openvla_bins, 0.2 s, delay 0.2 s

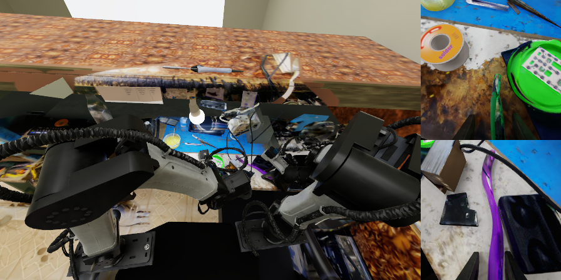R 216 134 616, -55 16 82, 64 -55 54, 27. L -27 141 592, -22 -5 97, 97 -12 21, 39. Camera 553, 5 -66 -75

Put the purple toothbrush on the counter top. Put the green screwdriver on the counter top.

128 128 129 127 128 127 0 128 128 129 128 128 128 0
